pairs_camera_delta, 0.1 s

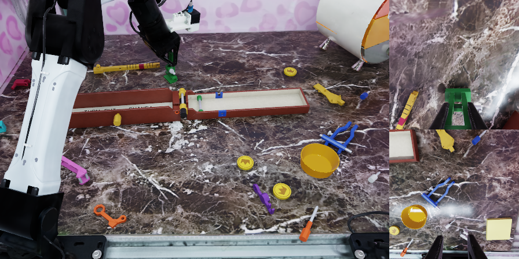R 370 -103 573, 1 54 84, 100 -1 0, 26. L -63 -183 846, 28 53 80, 54 60 -59, 21. Camera 540, -2 -70 -72

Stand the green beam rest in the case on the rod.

R: position x=+0 y=+0 z=+0 rotation rx=+0.1 ry=+0.0 rz=+0.0 grip=-1 | L: position x=+0 y=-1 z=-1 grip=-6
